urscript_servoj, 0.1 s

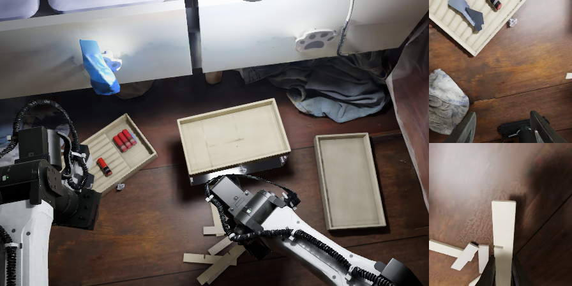R joints 38 100 65 -57 0 97, 226 -69 54, -4 -2 -100, -86 -51 5, 18. L joints 3 98 92 -84 0 18, 306 265 180, -1 0 -100, -26 -97 0, 60. Camera 143 26 967, 32 -5 -95, -14 -99 0
servoj([0.6719, 1.7536, 1.1350, -1.0018, -0.0081, 1.7001]) # right
rq_move(207) # right
servoj([0.0465, 1.7191, 1.6045, -1.4657, -0.0002, 0.3103]) # left
rq_move(94) # left

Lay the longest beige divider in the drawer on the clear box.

servoj([0.6704, 1.7436, 1.1464, -0.9990, -0.0092, 1.6986]) # right
rq_move(224) # right
rq_move(91) # left
